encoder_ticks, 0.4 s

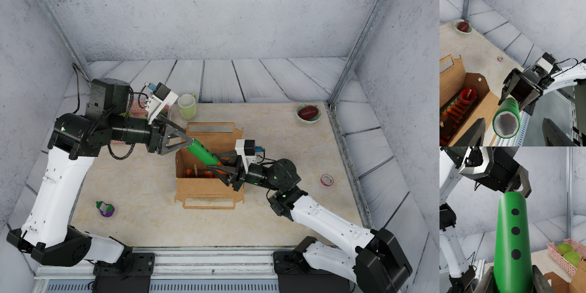R joints 39 63 35 45 -38 18, 200 -7 360, 20 95 22, 97 -18 -14, 35. L joints -26 82 115 -72 47 -2, 219 58 454, 15 -89 -44, -78 -38 49, 59. Camera -140 -36 950, 55 1 -83, 0 -100 -2
2495,2760,2442,2555,1618,2258,35,1750,2985,3359,1224,2581,2024,59

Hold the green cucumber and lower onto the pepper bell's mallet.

2495,2758,2442,2555,1618,2258,0,1730,2911,3173,1385,2578,1970,58
